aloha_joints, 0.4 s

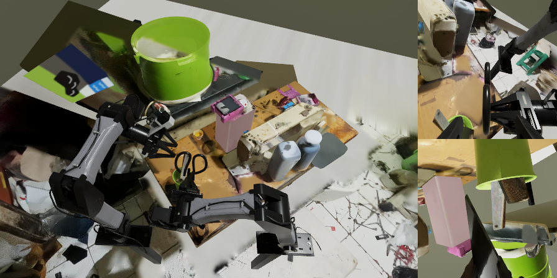R joints 88 110 83 -54 69 -85, 164 62 176, 93 2 -36, 6 98 21, 18. L joints -12 86 89 -88 64 62, 221 111 307, -16 -88 -45, -93 -2 36, 55. Camera -190 -31 993, 55 3 -83, 5 -100 0
[-0.215, 1.502, 1.553, -1.542, 1.111, 1.079, 0.60, 1.543, 1.919, 1.447, -0.949, 1.208, -1.490, 0.19]

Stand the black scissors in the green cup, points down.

[-0.360, 1.433, 1.401, -1.135, 1.065, 0.723, 0.59, 1.543, 1.919, 1.447, -0.949, 1.204, -1.490, 0.00]
